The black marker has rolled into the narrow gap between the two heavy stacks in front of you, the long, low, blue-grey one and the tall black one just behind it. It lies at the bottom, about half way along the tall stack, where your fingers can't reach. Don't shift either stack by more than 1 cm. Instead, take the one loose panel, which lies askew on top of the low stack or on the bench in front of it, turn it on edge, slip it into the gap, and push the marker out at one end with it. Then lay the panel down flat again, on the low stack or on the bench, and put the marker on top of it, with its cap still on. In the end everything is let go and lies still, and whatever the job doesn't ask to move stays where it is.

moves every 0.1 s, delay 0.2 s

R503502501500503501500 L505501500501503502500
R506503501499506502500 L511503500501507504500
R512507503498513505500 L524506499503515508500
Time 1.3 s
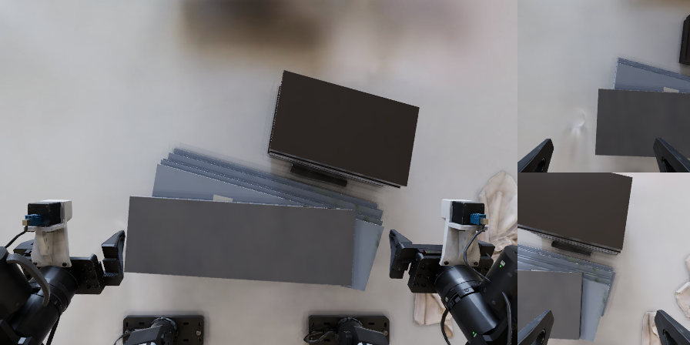C588 R570643229500588547600502496094 L433642230502588548600498499094

R518511504498520507500 L534508497505522512500
R526517505497527510494 L544509495508530517500
R529519506497532512494 L549508495510534520500
R532520506497535513493 L551509493513536522500
R532520506498537514500 L549509492515536522500
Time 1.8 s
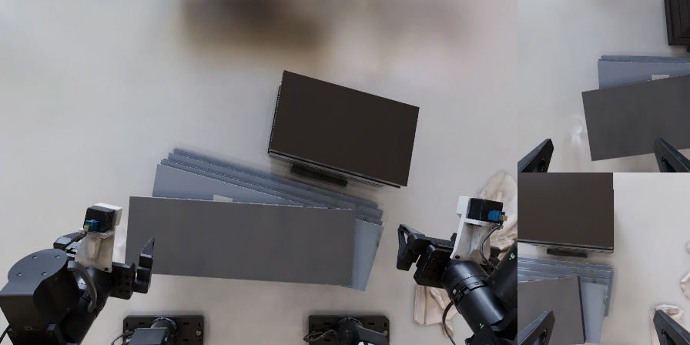C588 R576646229503590544597508477091 L447646228505587550596510473094

R532521503498538514494 L547510488517536521500
R533521501499538513500 L546508486519536520500
R533521500499538513495 L545507483522536519500
R533521499499538512500 L545507480523535518500
R533521497499538512495 L543507476525535515500
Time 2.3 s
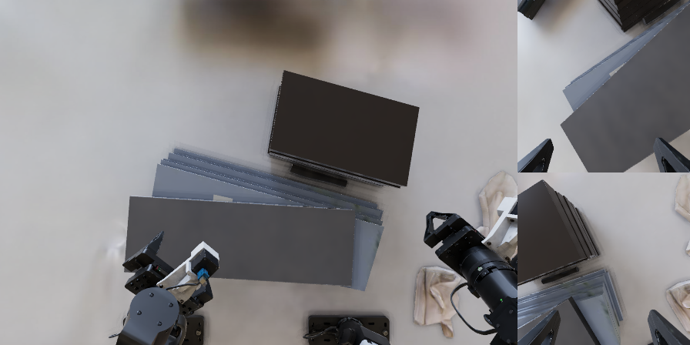C588 R588654229507592538575521437082 L470653220514581558563538432094

R532522495499539512500 L542507473525534514500
R532522493499539512494 L538509473526532511495
R532523492499539511500 L537511474527529509495
R532523490499539511495 L533518479528524506500
R532524488499539511500 L531522483528519504500
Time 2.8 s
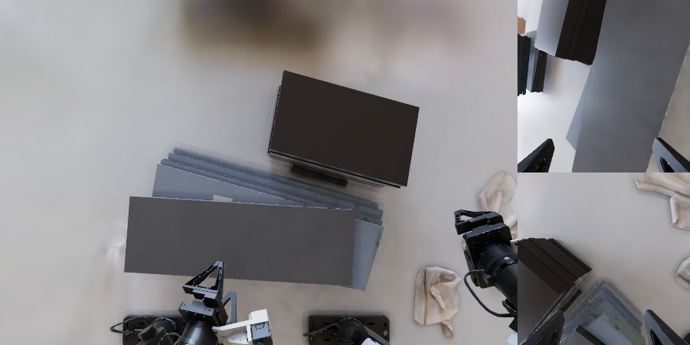C588 R600662228509594533534528410074 L489660205533569565513565425091

R529522488499536510500 L525526487529514500500
R526521488499533509500 L522526489529510497500
R519516491499526507500 L516524491526507494500
R514513492499520505500 L512516492524505492500
R508509495499513503500 L508504496518502490500
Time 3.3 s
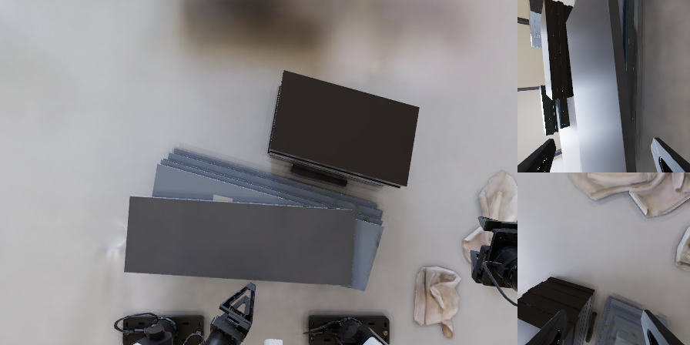C588 R611669224510596528489529405070 L499678194548552571485584448090

R505507496498508502500 L506497497514500490500
R503506496498504501500 L504489501509498490500
R503506496498503501500 L503489502506498492500
R503506496498502500500 L501491503503498495500
R502506496497502500500 L500493502502498496500
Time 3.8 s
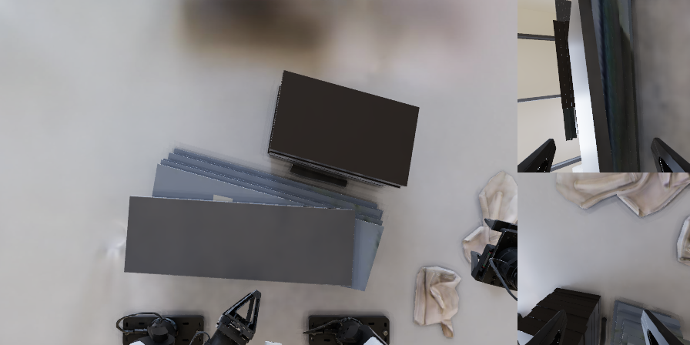C588 R613670223511596527477529407070 L501684190554537576486593465090

R501505496497502501500 L500495502502499497500
R501503498 L500496502
R500502498 L500498501
hold
R499499498
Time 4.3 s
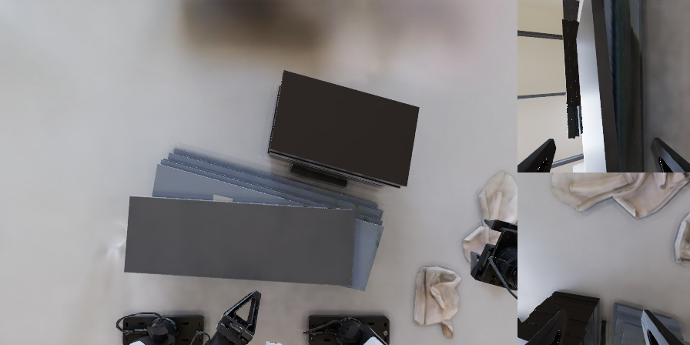C588 R614672223511596525475527407070 L502682191555533577490594467090

R499499499
hold
hold
hold
hold
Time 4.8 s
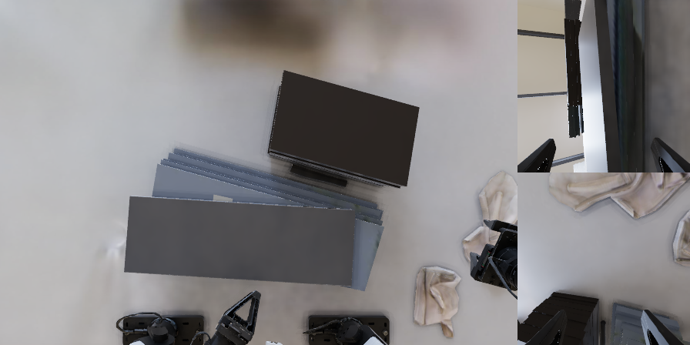C588 R614672222511596524475526407070 L501682191555532577490594468090

R500498501
hold
R501498501
R501498501
R501498501
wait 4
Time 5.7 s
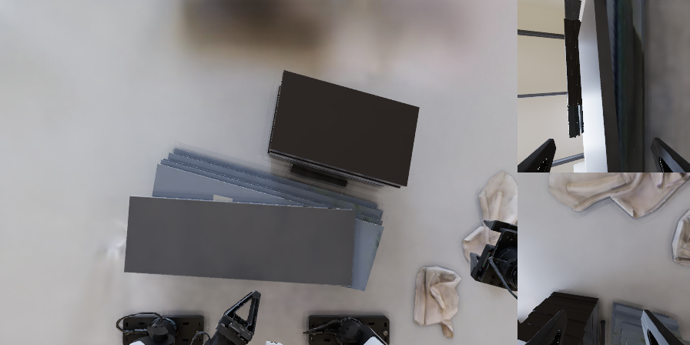C588 R614672222511596524475526407070 L501682191555532577490594468090

L498501505500497500500
L495501511502494500500
L490503521504489500495
L485503529505484500495
L482502533507481499494
L481498533507481498500
L483496527507484497500
L485494523506486497500
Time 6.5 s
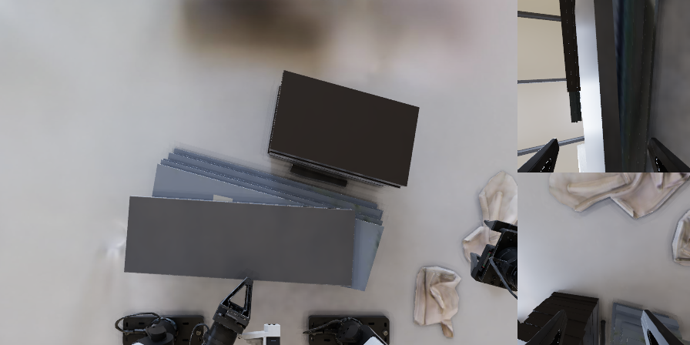C588 R614672222511596524475526407070 L497685199542530586492595471083

L492489513504491496477
L495486508503494497477
L498483504502497498467
L499482503501497499479
L500479503501498499468
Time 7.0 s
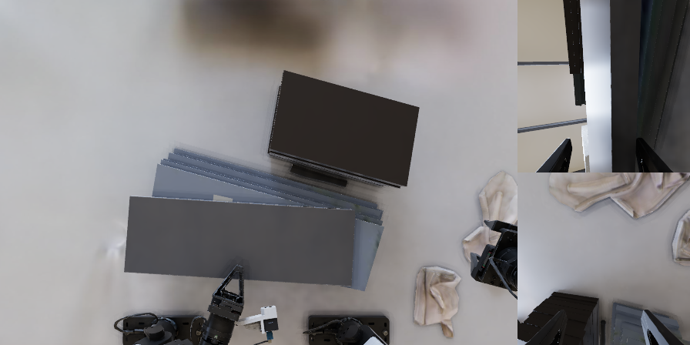C588 R614672222511596524475526407070 L493685205531525592496597475055

L502473503501497497478
L505469503502497493469
L505473503502497494477
L503485503502499498481
L503492502500500498483
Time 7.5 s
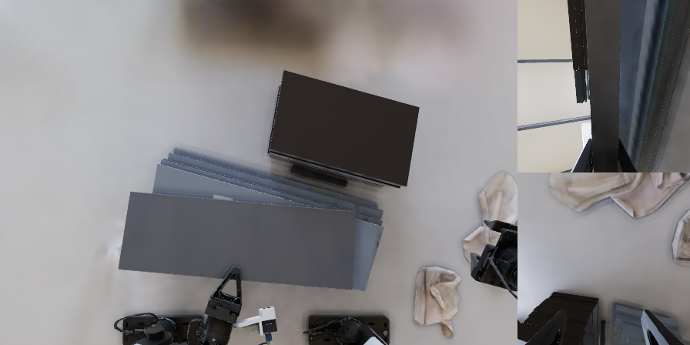C588 R614672222511596524475526407070 L491681205530525592497597475019

L503492502500500498483
L503492501500500498483
L503492498
L503492495
L502494491
L501495487
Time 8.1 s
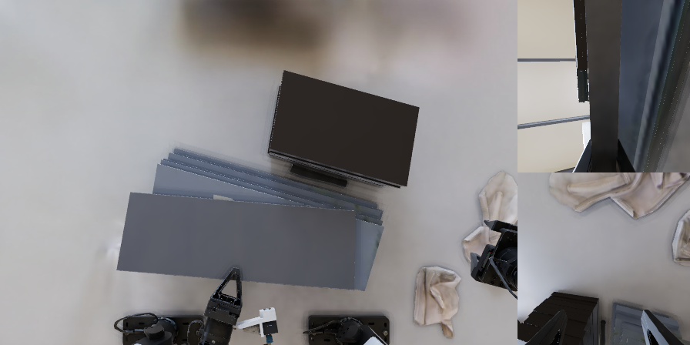C588 R614672222511596524475526407070 L492680205529524592497597475018

L501495489
L500495492
L499496497
L499496499
L499497500501498499514
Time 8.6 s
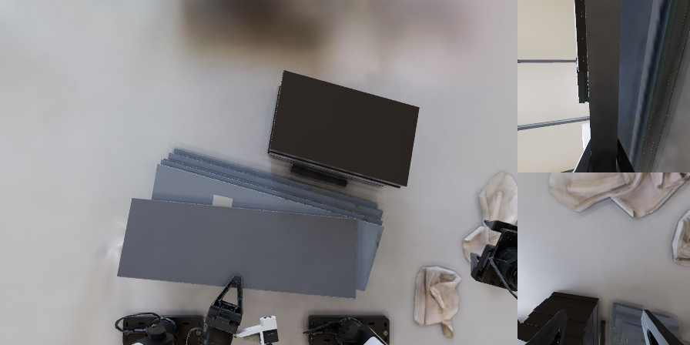C588 R614672222511596524475526407070 L492679201530524592497597475017

L499498500501498499508
L499501500501498499525
L500500501501498496516
L500503502502498496528
L500505502502498495519
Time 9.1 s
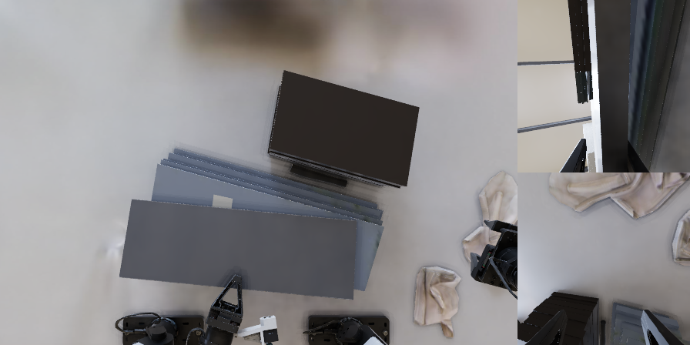C588 R614672222511596524475526407070 L492681201530526592494596474038

L499508503502498495528
L499506503502498495518
L498505503502498496510
L496508502
L495508502
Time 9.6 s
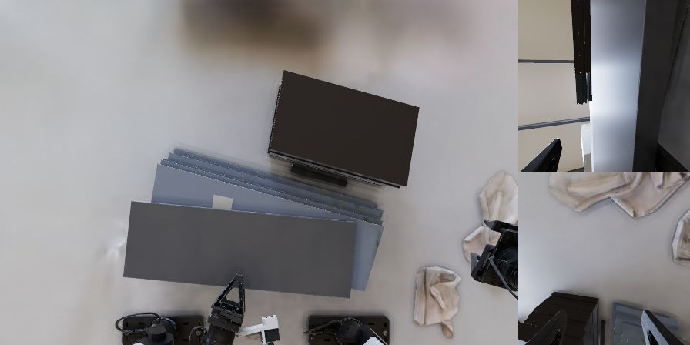C588 R614672222511596524475526407070 L493682201531524592499597475079

L494507502
L494508502
L493509502501498503500
L494508502500499503500
L496504501
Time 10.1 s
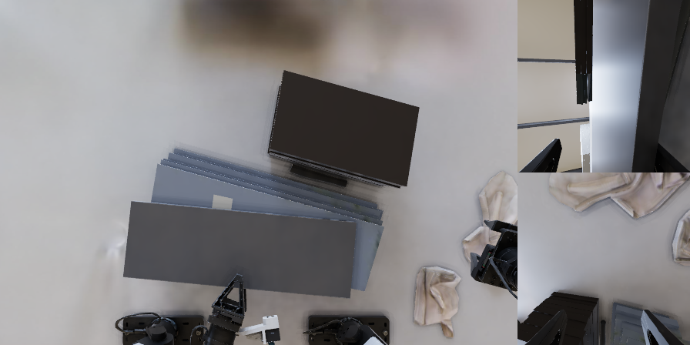C588 R614672222511596524475526407070 L493683201531523592500597476079

L498501501
hold
hold
L496501504500498501500
L494501508500496502500
L492501511500495503500
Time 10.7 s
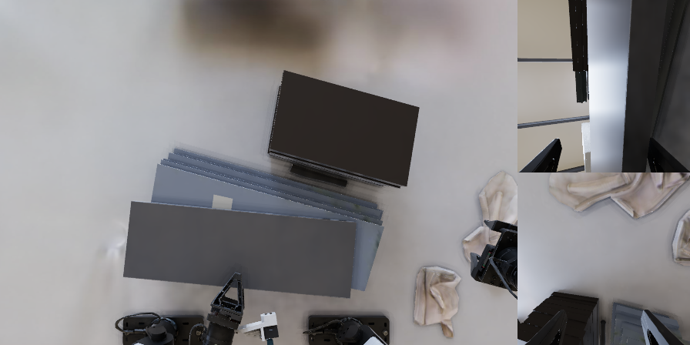C588 R614672222511596524475526407070 L492684201530523593499597476079

L493501512500495503500
L497497507500497502480
L501493502500500500480
L504490498499502499468
L504487498499502499479
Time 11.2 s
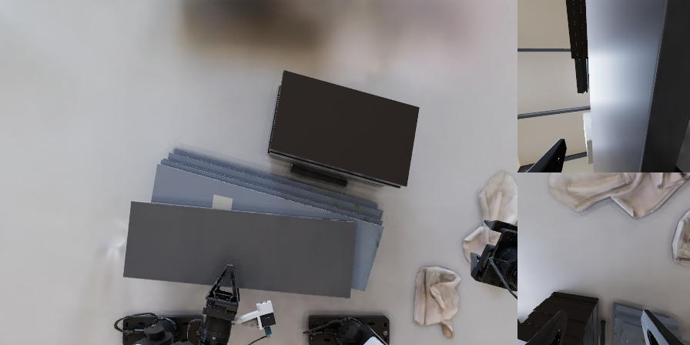C588 R614672222511596524475526407070 L488684206521523595498597477065

L505483498500501499468
L506475499501500496478
L508473500502499494469
L507482499501501497477
L505494498499502500483
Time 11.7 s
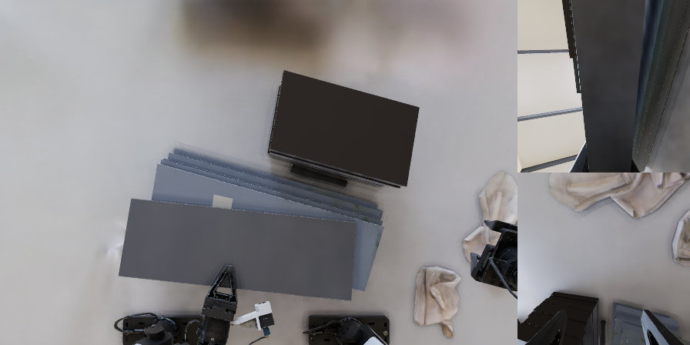C588 R614672222511596524475526407070 L488682205521524595496597476020

L506494498499502499483
L506494498499502499483
L506491498
L505489499498502499490
L506482500496502499490
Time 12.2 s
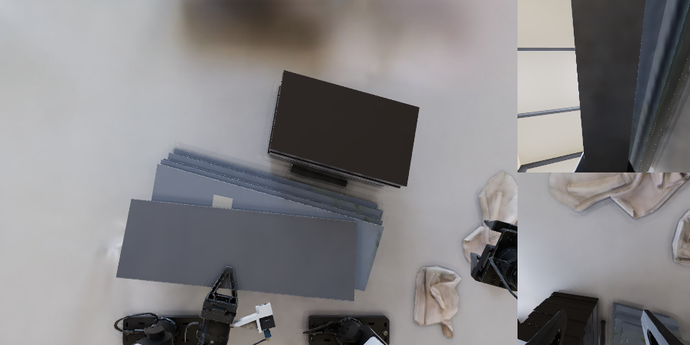C588 R614672222511596524475526407070 L488680206521524595498597476017

L506476501494502500490
L504467503491502501490
L500461506490502501490
L492458511489501501490
L486456516489501500490
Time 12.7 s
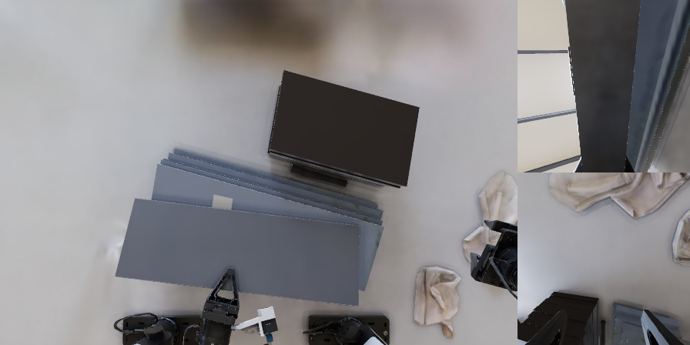C588 R614672222511596524475526407070 L489676206522534592495594467017

L479457521490501500490
L476456524491502499490
L476456525493504499490
L479455525494507498490
L483453526494510498490
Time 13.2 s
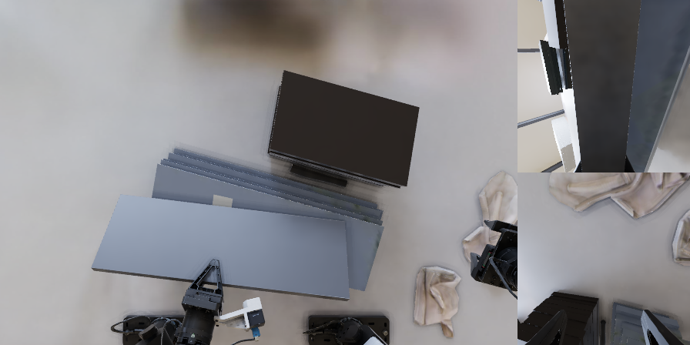C588 R614672222511596524475526407070 L480669212519557580493582443017

L486451529495512498490
L487448534496513497490
L488446539497514496490
L487449548498515496490
L486449554500515496490
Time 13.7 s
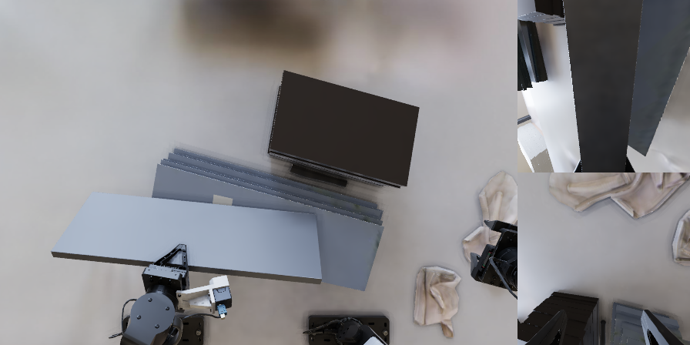C588 R614672222511596524475526407070 L465664220516578561492562422017

L488452562503515496490
L491454566505515496490
L494459564506514495490
L496463560507513494490
L499473553507511494490
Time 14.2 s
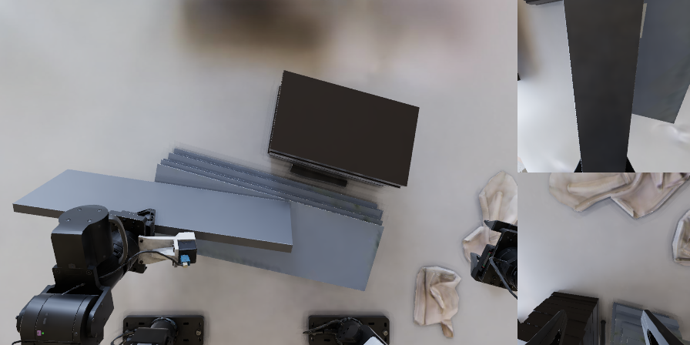C588 R614672222511596524475526407070 L452659238514591538485540410017

L501481547506510494490
L505492541505508494490
L507498539504507494490
L507505534503505495490
L507505532503504495490
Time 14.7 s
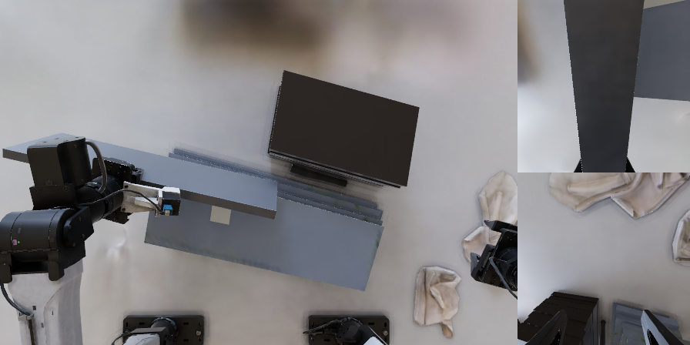C588 R614672222511596524475526407070 L447661255516594529478532408017

L507506528504503495490
L508503525504503495490
L508491520508502496490
L500500500500500500490
L500500500
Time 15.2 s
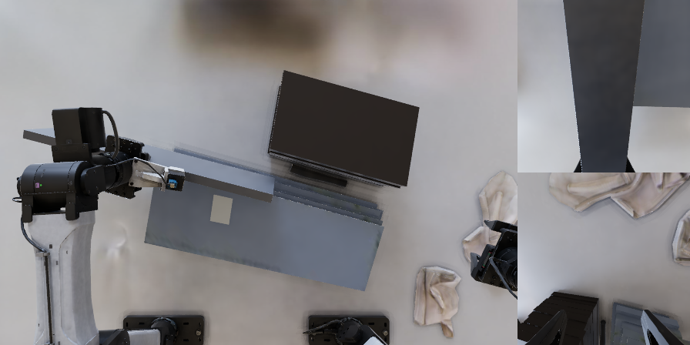C588 R614672222511596524475526407070 L446672262516597520476523406017

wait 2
L500495502501500500490
L501491504
L501484508503501500490
L502477511504502499490
L505476517506502498490
L508475521507502497490
L510479523508502497490
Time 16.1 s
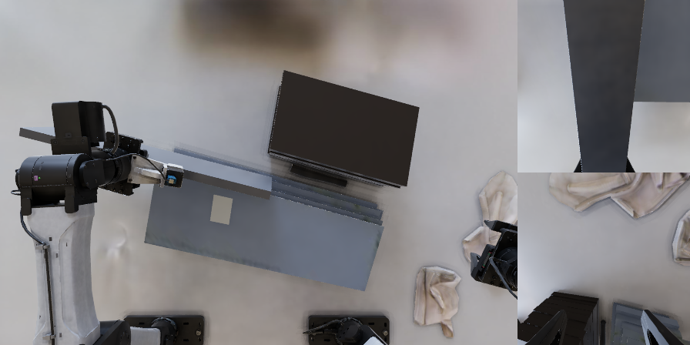C588 R614672222511596524475526407070 L445672263513598517476520405017

L511483523508502496490
L512490517507502496490
L513494513506502495490
L514492511506502495490
L513491511507501495490
